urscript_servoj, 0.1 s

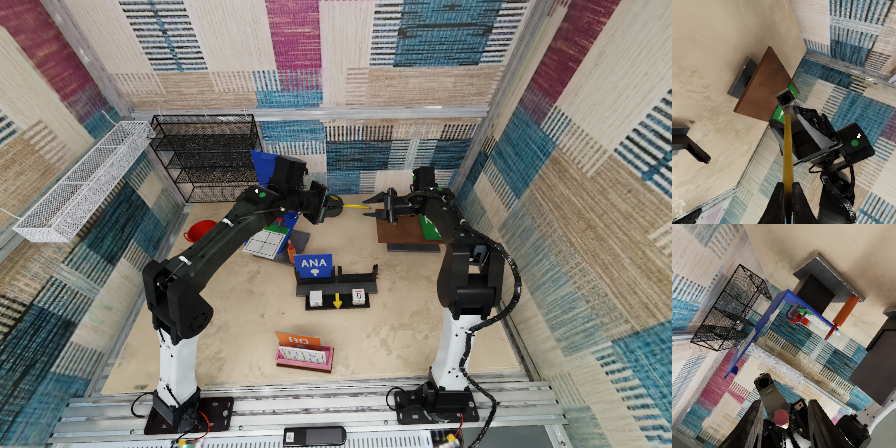R joints -2 120 105 -41 -67 89, 484 -165 212, 25 91 -32, -82 2 -57, 34. L joints -33 121 122 -36 28 -90, 445 -79 269, 36 -79 -50, 48 -31 82, 7. Camera -66 -59 784, 65 -1 -76, -3 -100 -1
servoj([-0.0357, 2.0940, 1.8260, -0.7172, -1.1731, 1.5551]) # right
rq_move(165) # right
servoj([-0.5792, 2.1083, 2.1234, -0.6217, 0.4904, -1.5756]) # left
rq_move(237) # left

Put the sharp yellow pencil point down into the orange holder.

servoj([-0.0330, 2.0989, 1.8188, -0.7141, -1.1690, 1.5582]) # right
rq_move(163) # right
rq_move(255) # left
